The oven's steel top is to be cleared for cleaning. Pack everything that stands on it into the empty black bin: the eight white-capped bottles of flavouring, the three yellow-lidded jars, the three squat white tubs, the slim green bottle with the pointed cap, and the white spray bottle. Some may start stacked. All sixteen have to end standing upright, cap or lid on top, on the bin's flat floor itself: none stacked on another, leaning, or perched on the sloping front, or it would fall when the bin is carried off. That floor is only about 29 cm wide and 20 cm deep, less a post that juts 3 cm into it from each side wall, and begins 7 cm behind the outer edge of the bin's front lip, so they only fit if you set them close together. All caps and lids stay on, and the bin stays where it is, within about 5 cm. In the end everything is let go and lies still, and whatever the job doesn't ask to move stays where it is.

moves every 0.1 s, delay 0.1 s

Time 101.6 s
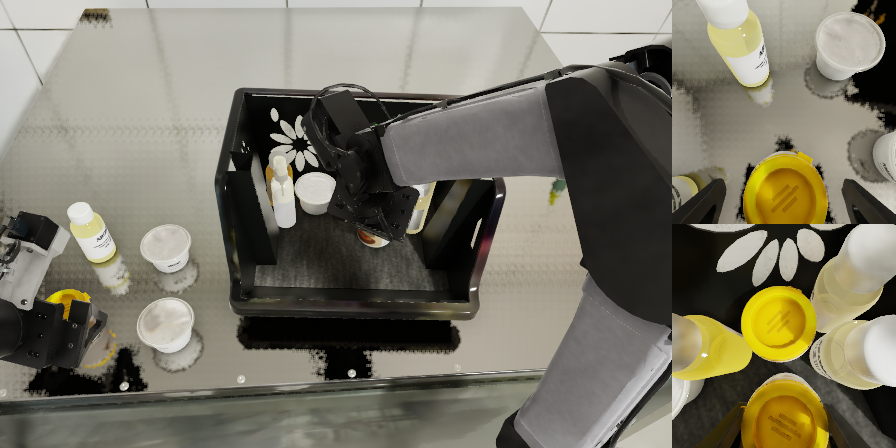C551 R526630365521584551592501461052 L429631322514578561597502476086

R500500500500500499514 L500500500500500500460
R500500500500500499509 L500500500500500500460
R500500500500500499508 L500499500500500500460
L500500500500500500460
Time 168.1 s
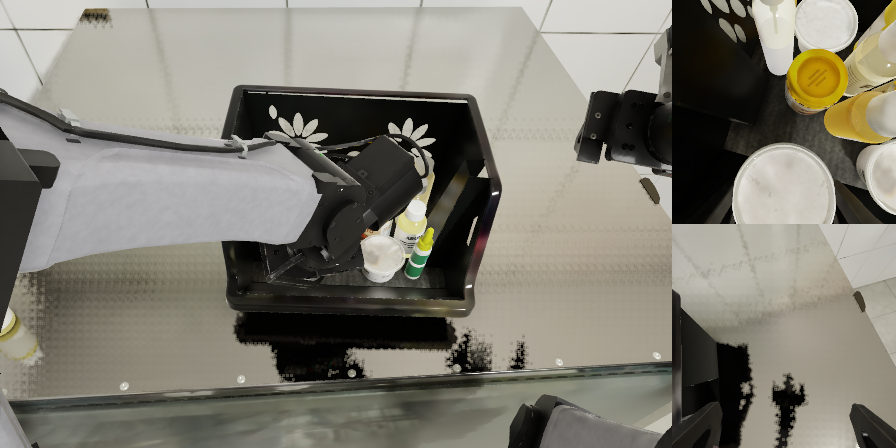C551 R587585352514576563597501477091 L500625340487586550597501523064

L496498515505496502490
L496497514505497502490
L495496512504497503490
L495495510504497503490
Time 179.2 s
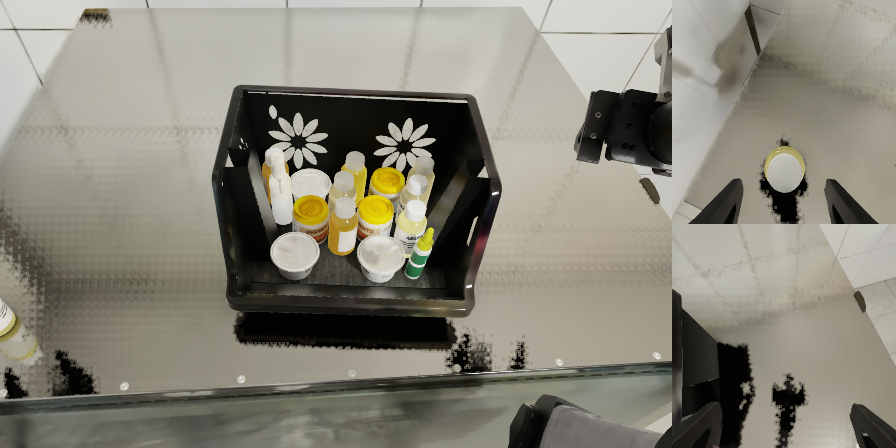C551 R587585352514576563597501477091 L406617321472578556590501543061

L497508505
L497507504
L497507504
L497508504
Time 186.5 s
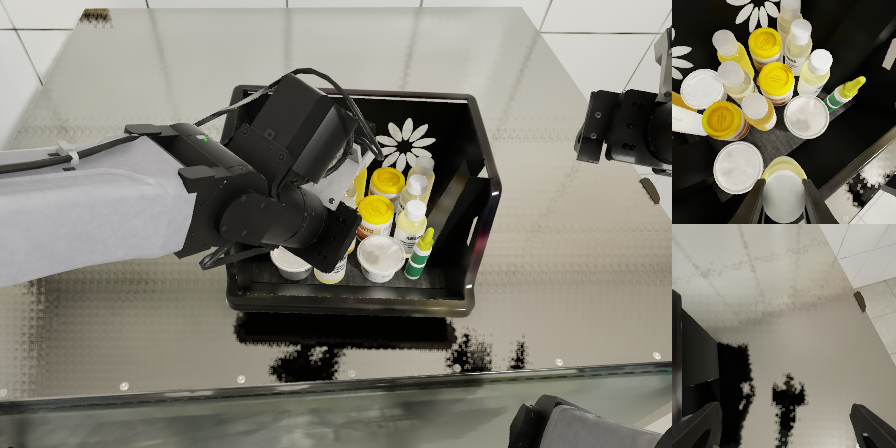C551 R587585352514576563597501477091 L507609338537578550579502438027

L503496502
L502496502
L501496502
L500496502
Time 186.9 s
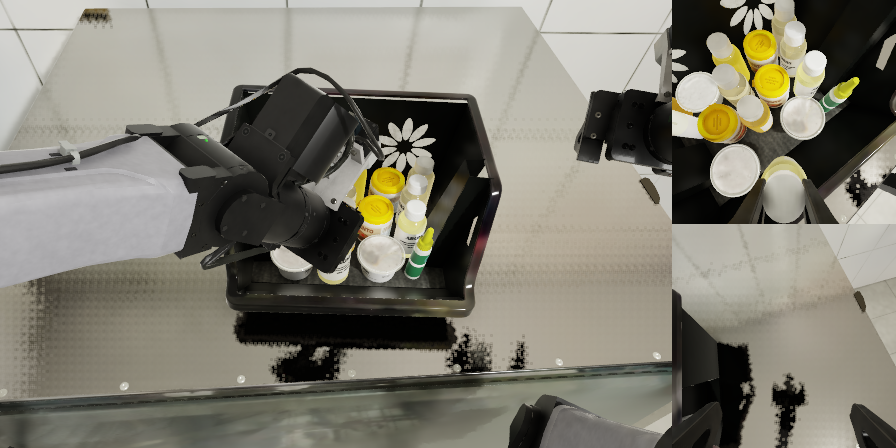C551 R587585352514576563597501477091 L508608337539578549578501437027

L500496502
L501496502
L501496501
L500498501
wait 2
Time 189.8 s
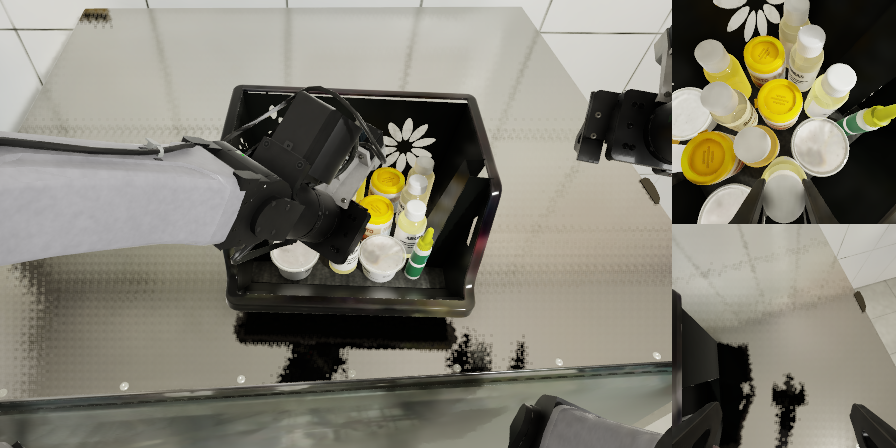C551 R587585352514576563597501477091 L512618347540576551578501437027

L496508498
L498503499
hold
hold
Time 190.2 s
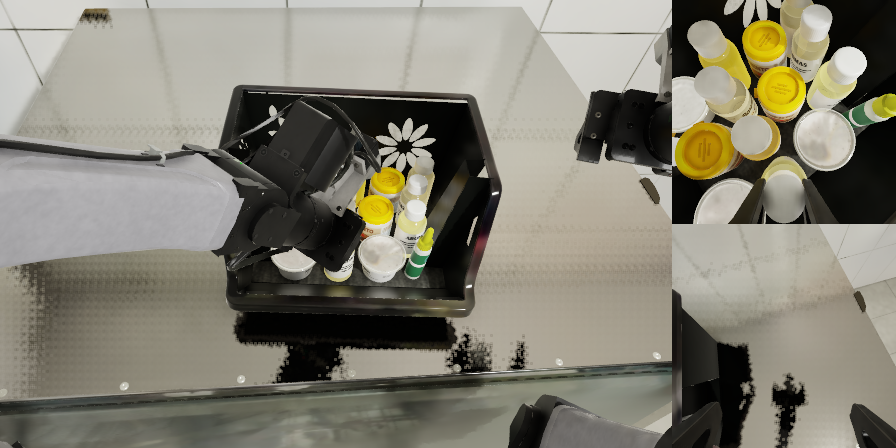C551 R587585352514576563597501477091 L510621346539577549578501437027

hold
L499500499500500501514
L499500500500500501513
L499500500500500501512
hold
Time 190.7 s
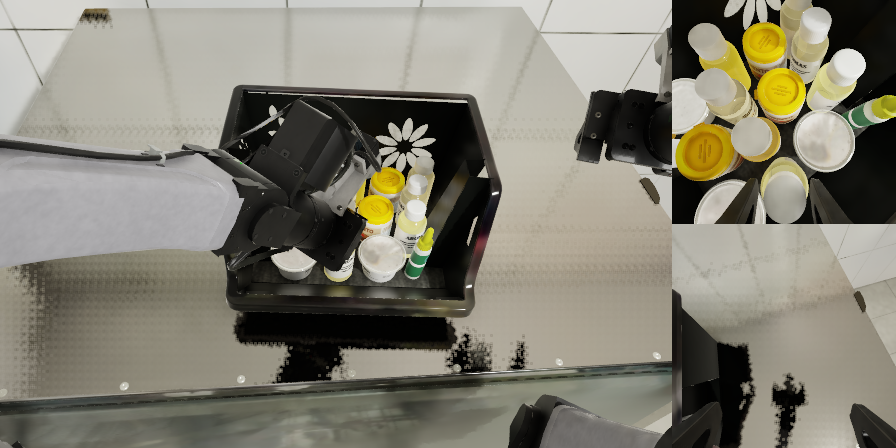C551 R587585352514576563597501477091 L511620347540577550577501437039

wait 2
L497494497
L496486495
L490475491
L485462487500498500500
L478453486502497499500
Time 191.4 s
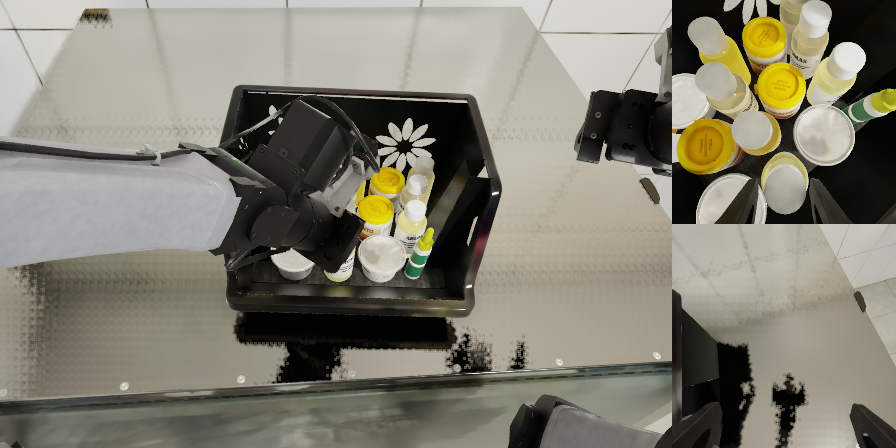C551 R587585352514576563597501477091 L509619345539578549577501437039

L473452485501495499500
L468459484500494500510
L466466482498493501510
L464471481498492501519
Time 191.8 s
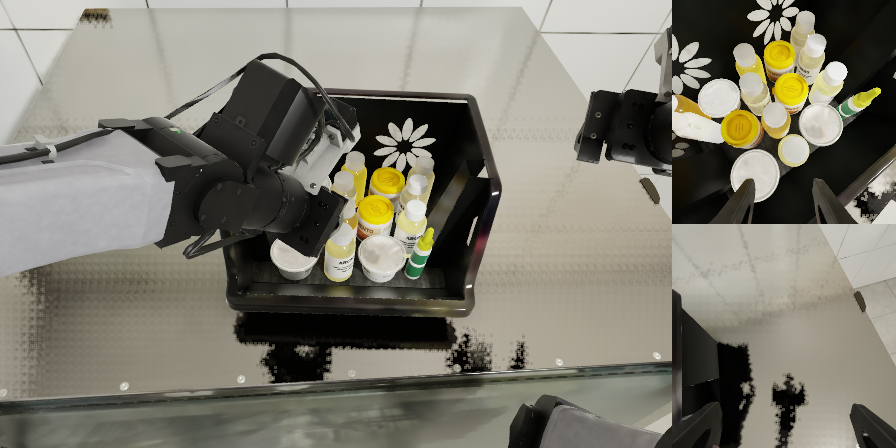C551 R587585352514576563597501477091 L503606342539575553579501439046

L463473481498492501514
L461474481498491501524
L460477481498491501517
L459479481498491502523
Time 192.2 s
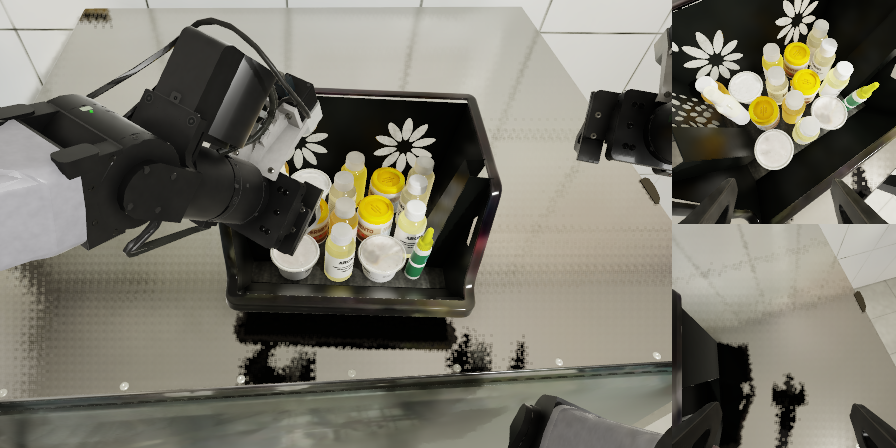C551 R587585352514576563597501477091 L493597338537574556583501444074

L460481482498492502514
L470487485498494502508
L474489486498495501500
L478489486498497501500
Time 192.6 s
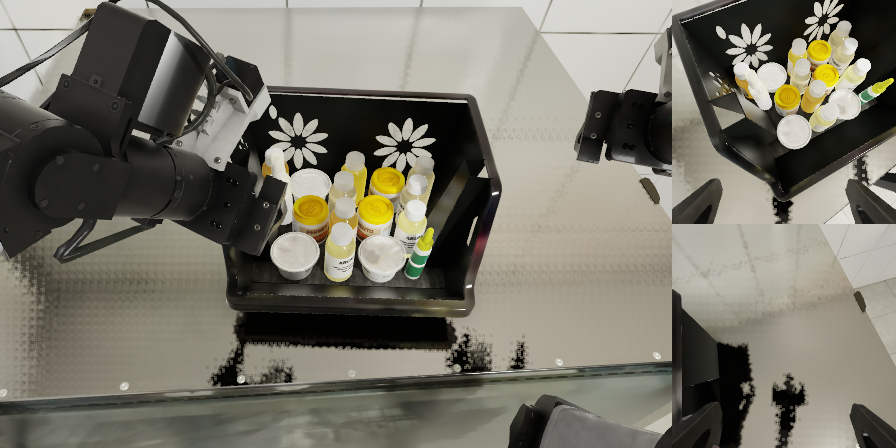C551 R587585352514576563597501477091 L482592335532574559587501451091

L478488487499497501500
L484489488
L489490489
L490490489
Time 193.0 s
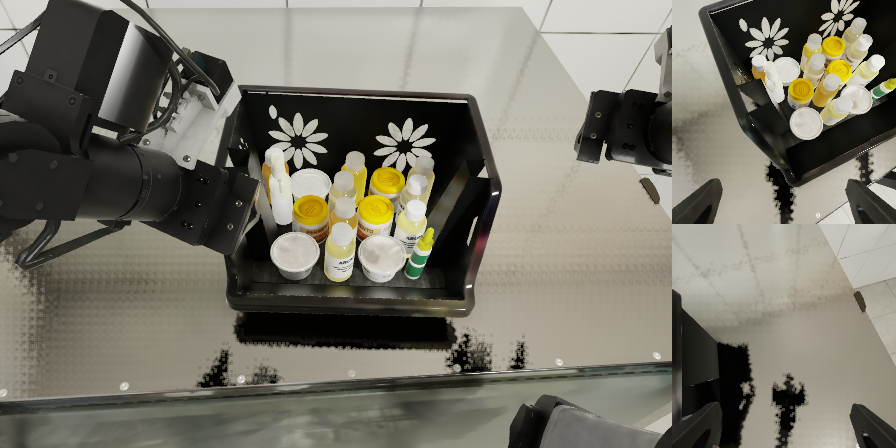C551 R587585352514576563597501477091 L476591333528575560589503455091

L490489490
L492488490500500499500
L494488490
L494488490
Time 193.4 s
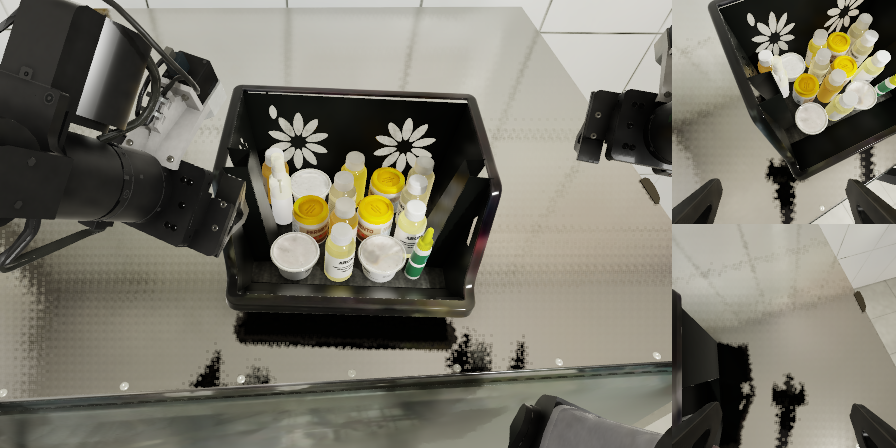C551 R587585352514576563597501477091 L473590332527575560590503456091

L492488490
L494489491
L497490492
L500490493
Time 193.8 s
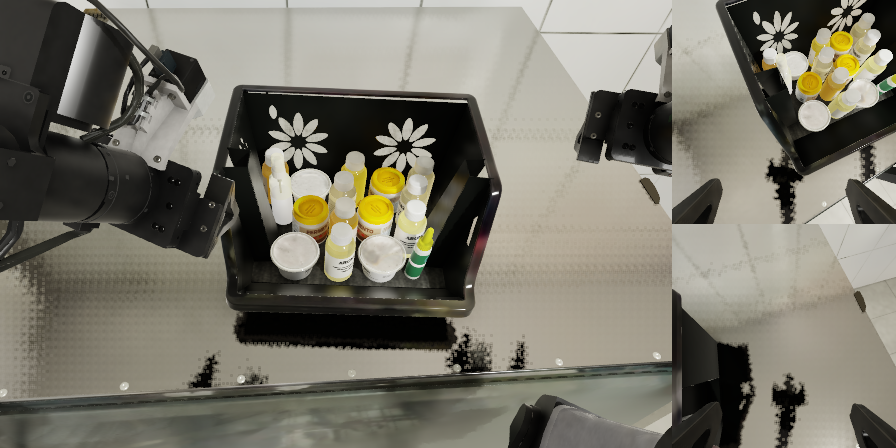C551 R587585352514576563597501477091 L471590331527575560590503456091

L500491494
L500490494
L500490494
L500492495
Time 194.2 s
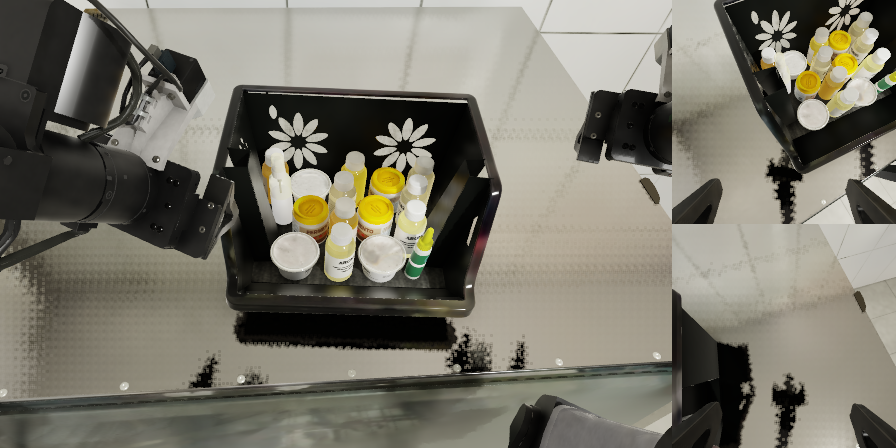C551 R587585352514576563597501477091 L471589330528575560590502456091

L500496496
L500500498
hold
hold
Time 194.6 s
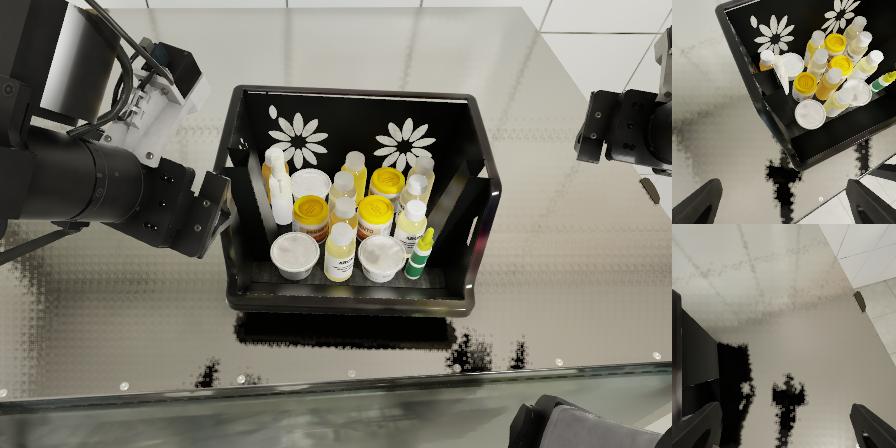C551 R587585352514576563597501477091 L471587329529575560589502455091

hold
hold
hold
hold
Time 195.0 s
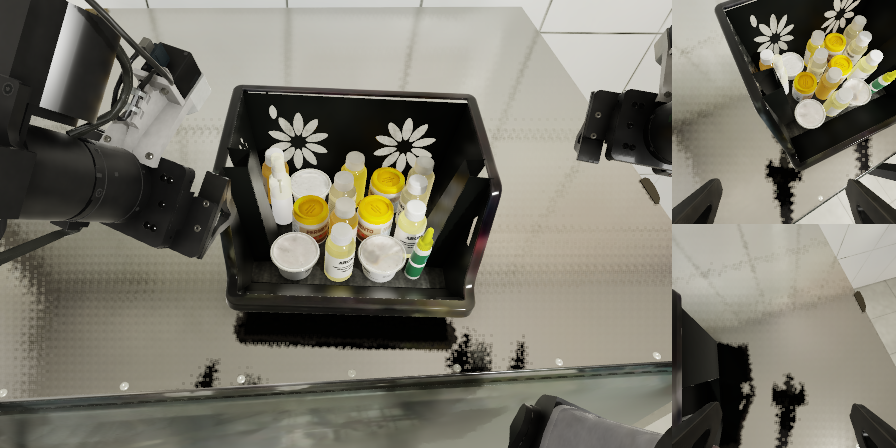C551 R587585352514576563597501477091 L471587329529575560589502455091

hold
hold
hold
hold
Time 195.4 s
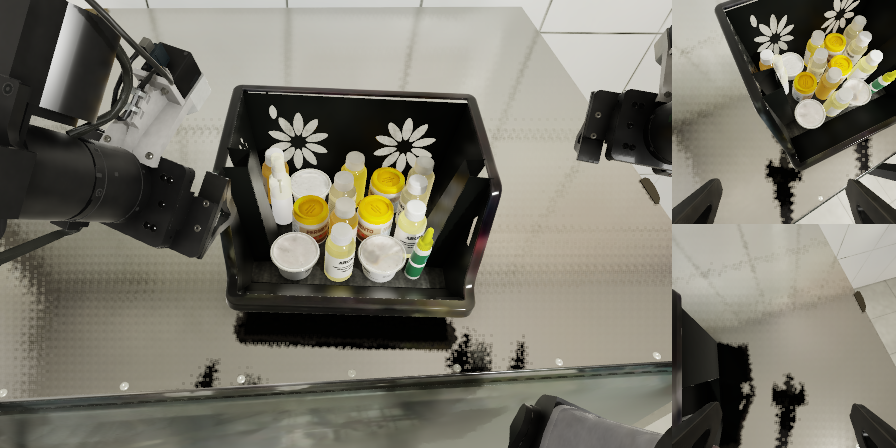C551 R587585352514576563597501477091 L471587329529575560589502455091

hold
hold
hold
hold
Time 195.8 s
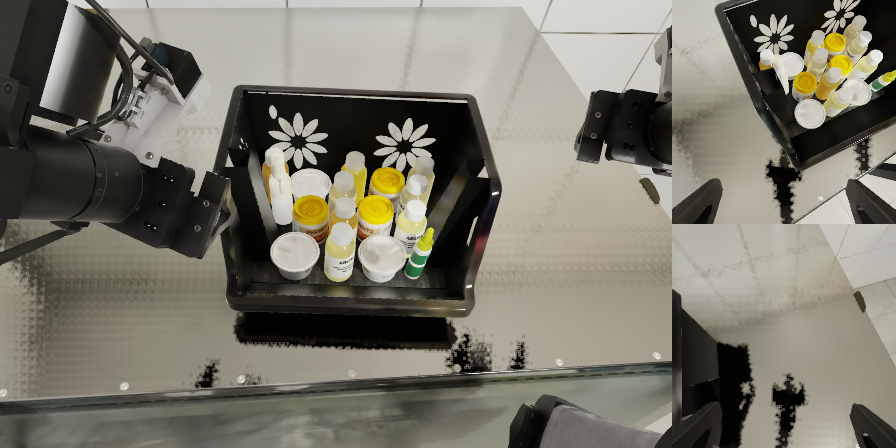C551 R587585352514576563597501477092 L471587329529575560589502455091

done
